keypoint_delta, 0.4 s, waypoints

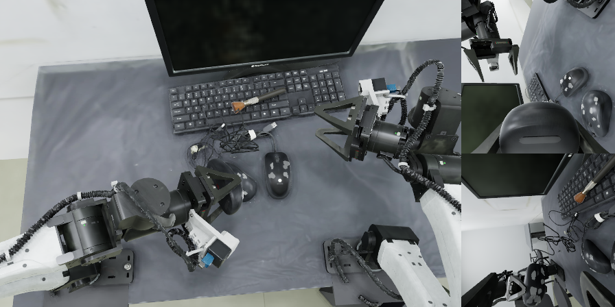R 169 609 258, -89 26 38, 24 96 -11, 83. L -3 623 131, 84 42 34, -27 87 -41, 61. Camera 821, 0 95 31, 100 0 0

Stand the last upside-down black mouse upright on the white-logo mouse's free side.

R458494490494462467474481475 L498484525542429498512438455
